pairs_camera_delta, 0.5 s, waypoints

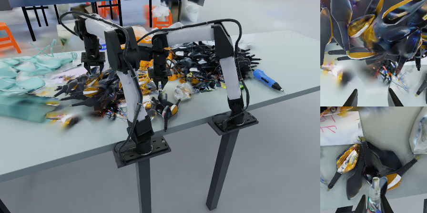R -2 -91 1052, 0 72 69, 97 -16 16, 18. L -301 -161 1027, -10 66 75, 98 -8 20, 39. Camera 678, 1 -81 -59

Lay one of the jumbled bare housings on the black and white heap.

R: position x=+83 y=-178 z=+72 rotation rx=+13.5 ry=-26.2 rz=-22.8 grip=-18 | L: position x=+164 y=+88 z=-2 rotation rx=-4.3 ry=+22.4 rz=+13.8 grip=+1
